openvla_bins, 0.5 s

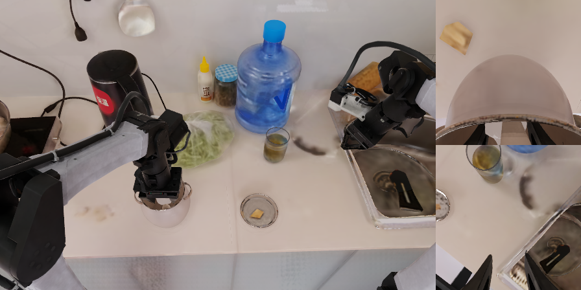R 322 -10 724, -23 41 88, 72 -54 44, 37. L -133 131 723, 1 64 77, 100 1 -2, 42. Camera 725, 0 -64 -77

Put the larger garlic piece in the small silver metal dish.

128 128 128 128 128 128 102 129 122 124 131 130 126 129
